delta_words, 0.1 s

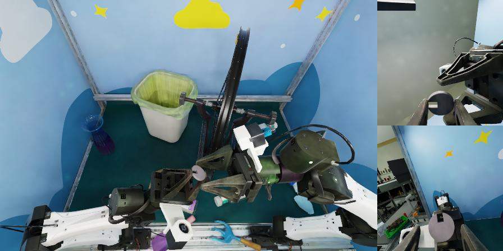R 43 338 147, -99 -7 -11, -13 24 96, 50. L 24 344 143, 57 -82 3, 82 57 9, 31. Camera 870, 3 79 62, 100 -3 0

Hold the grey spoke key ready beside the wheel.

R left 3 up 6 away 2 tipaway 1 cw 1 tipleft 1 close 1 L tipaway 0 close 5
